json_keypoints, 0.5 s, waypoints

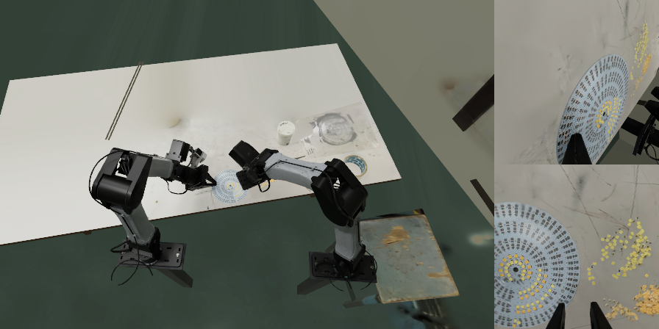R 278 7 43, 26 14 -95, 50 -86 1, 24. L 269 139 14, 11 -71 -70, 5 -69 72, 0. Camera -182 4 1000, 48 1 -88, 6 -100 2
{"right": {"points": [245.9, -9.5, 157.9, 266.6, 26.1, 43.0, 288.6, -11.7, 43.6]}, "left": {"points": [255.9, 224.3, 97.1, 269.5, 132.1, 20.7, 268.4, 146.0, 6.4]}}

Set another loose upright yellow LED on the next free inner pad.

{"right": {"points": [264.5, -26.9, 157.6, 277.5, 19.3, 45.3, 310.1, -11.3, 45.4]}, "left": {"points": [255.9, 224.3, 97.1, 269.4, 132.1, 20.8, 268.3, 146.1, 6.3]}}
